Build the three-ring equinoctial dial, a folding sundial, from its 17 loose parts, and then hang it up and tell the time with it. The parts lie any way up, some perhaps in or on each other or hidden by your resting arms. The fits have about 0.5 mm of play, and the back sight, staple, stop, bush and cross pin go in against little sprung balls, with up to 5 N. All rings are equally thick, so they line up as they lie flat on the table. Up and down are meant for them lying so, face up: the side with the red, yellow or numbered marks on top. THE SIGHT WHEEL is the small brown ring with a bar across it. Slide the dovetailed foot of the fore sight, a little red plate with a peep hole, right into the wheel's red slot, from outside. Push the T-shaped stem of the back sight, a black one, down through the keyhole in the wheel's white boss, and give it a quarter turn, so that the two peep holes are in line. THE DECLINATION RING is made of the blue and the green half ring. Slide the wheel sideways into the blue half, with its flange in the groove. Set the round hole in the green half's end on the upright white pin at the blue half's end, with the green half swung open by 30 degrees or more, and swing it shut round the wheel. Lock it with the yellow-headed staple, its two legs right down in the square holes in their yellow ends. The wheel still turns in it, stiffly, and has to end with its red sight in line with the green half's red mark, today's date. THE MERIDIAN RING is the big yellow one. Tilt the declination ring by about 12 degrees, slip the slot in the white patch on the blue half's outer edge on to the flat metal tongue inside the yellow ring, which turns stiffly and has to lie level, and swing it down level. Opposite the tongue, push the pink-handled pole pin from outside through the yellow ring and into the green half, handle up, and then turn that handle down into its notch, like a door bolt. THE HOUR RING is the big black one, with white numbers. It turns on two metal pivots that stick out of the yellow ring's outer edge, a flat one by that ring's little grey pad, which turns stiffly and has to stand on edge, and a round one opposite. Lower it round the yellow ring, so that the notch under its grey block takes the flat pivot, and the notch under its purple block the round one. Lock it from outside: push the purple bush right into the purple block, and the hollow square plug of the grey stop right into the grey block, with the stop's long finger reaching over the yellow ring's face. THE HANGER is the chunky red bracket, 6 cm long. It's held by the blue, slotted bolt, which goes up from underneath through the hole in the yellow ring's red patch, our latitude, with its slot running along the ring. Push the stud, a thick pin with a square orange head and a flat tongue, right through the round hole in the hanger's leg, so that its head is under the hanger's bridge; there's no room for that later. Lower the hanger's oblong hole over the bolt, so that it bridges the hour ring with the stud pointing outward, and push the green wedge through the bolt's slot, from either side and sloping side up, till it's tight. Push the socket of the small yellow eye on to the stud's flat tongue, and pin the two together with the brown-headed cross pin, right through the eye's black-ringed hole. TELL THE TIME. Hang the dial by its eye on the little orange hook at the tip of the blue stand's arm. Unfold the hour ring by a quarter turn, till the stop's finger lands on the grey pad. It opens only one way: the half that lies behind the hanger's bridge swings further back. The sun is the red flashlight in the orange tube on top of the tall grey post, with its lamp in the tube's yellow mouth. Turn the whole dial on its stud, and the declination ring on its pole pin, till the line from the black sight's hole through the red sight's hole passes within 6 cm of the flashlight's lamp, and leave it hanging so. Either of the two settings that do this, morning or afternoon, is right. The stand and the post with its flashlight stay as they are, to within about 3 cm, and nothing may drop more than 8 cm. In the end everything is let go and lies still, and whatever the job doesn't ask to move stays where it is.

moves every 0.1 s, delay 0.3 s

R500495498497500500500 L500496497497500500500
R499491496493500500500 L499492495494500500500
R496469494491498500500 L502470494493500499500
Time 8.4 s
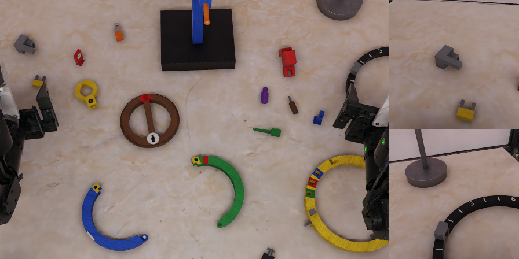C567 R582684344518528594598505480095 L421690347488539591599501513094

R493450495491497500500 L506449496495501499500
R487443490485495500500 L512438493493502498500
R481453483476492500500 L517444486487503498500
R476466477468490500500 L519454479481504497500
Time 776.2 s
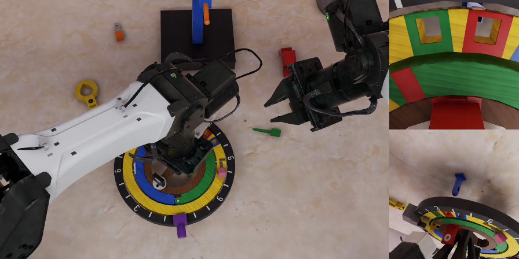C567 R531670328443582505536530412024 L493694313498600499581501442012

L500497501
L500497501
L500497501
L500497501
L500497501
L500497501
L500497501
L500498501
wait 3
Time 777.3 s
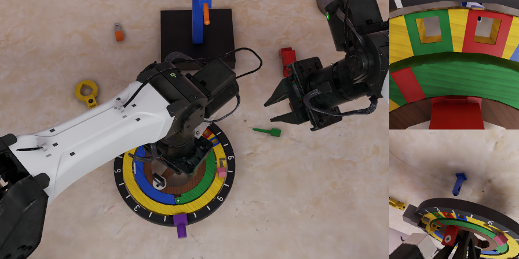C567 R531670328443582505536531412024 L493694313499600499581500442012

hold
L501503501
L502507502502500499490
L502510502
L501513502502501500490
L499512500
L498512499
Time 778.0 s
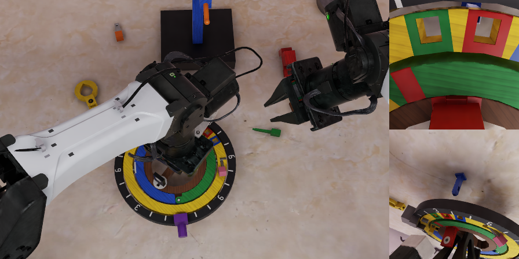C567 R531670328443582505536530412024 L494693314500600500581500442012

L498514499
L497514498501501501490
L497515498
L497516497
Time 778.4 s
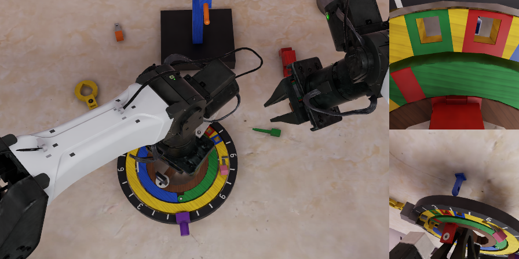C567 R531670328443582505536530412024 L494695315501600501581500442012

L498512498
L499509499
L499506499
L499506498
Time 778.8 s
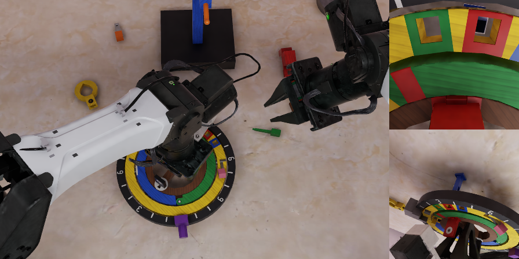C567 R531670328443582505536530412024 L494698314501600501581500442012

L498506498
L498506498
L498505498
L499503499
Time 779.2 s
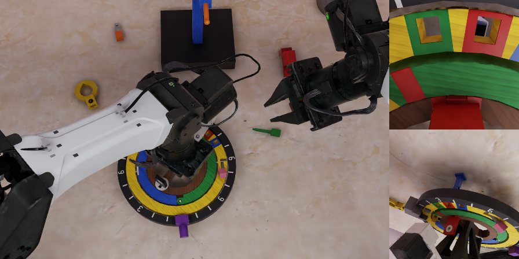C567 R531670328443582505536530412024 L494698314501600502581500442012

L499502499
hold
hold
hold
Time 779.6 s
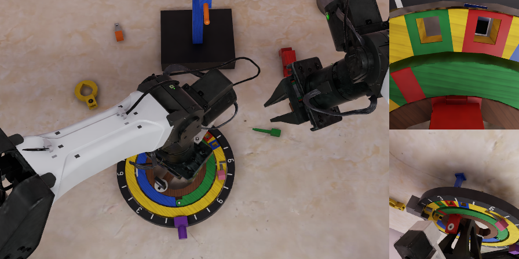C567 R531670328443582505536530412024 L494699314500600502581501441012

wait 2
L500501499
L501502499
L500502498
L500502498
L500502498
hold
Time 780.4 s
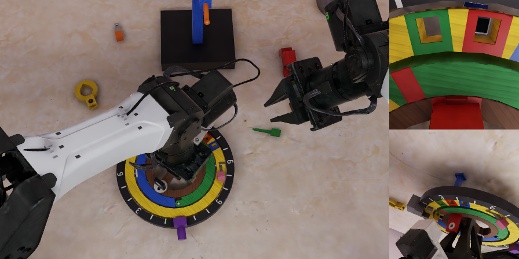C567 R531670328443582505536530412024 L493700314500600502581501441012

hold
hold
hold
hold
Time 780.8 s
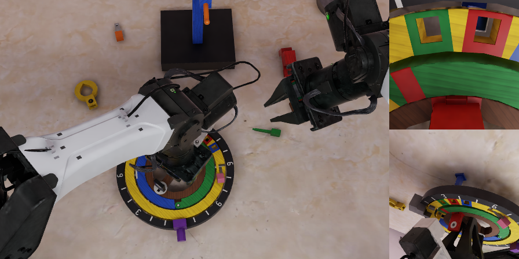C567 R531670328443582505536530412024 L493701313500600502580501441012

L499500501
L499500502
L499500502
L498500503
L498500503
L499500502
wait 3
L500501501
L500502501
L500502501
L500503501
L499504500
L499505500
L499505500
L499505500
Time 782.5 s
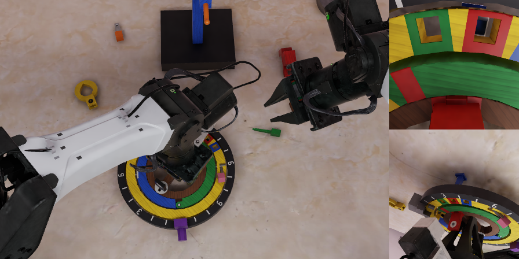C567 R531670328443582505536530412024 L494701313500600503580501441012

L499506500
L498506500
L498507499
L498507499
L498507500
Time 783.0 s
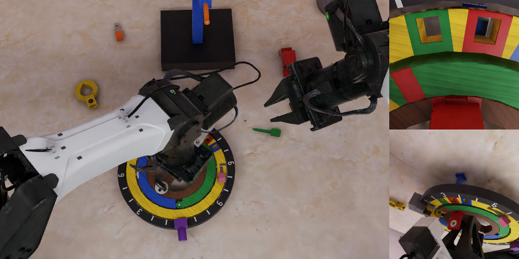C567 R531670328443582505536530412024 L494701314501600503580501441012

L498506500
L498505500
L498506499
L498506499
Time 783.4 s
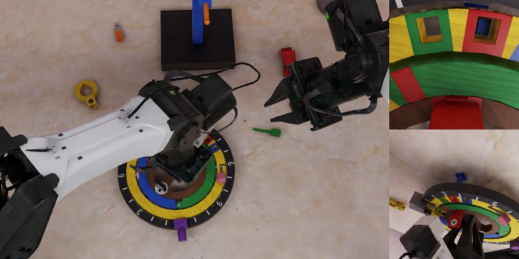C567 R531670328443582505536530412024 L494702313501600503580501441012

L498505499
L498505500
L499504500
L499504500
L499504500
L499504500
L500503500
hold
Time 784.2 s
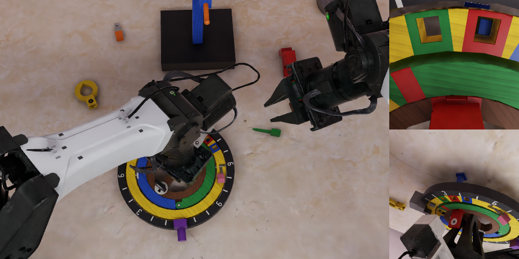C567 R531670328443582505536530412024 L494702314501600503580501440012

hold
hold
hold
L501502500
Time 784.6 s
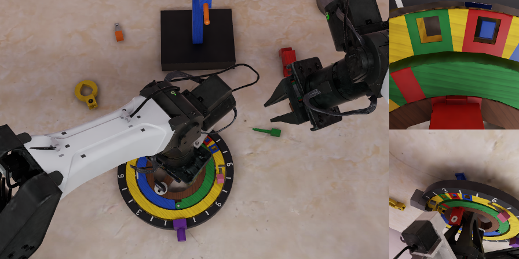C567 R531670328443582505536530412024 L493703314500600502580501441012

L501505500
L501508500
L500510500
L500510499
L500509500
L501508500
L501508500
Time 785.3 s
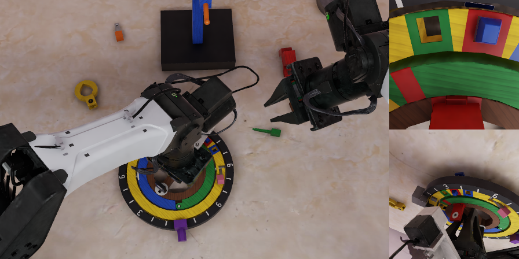C567 R531670328443582505536530412024 L494705314500600502580501441012

L500508500
L500508499
L500507499
L500506499
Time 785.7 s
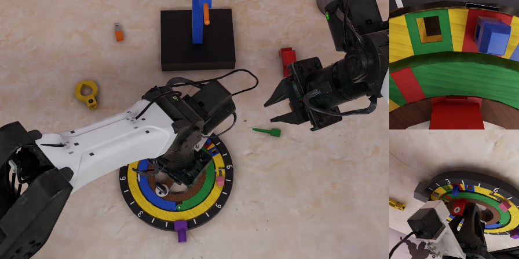C567 R531670328443582505536530412024 L494708314500600502580501441012

L500504499
L500504499
L499504498
L499503498
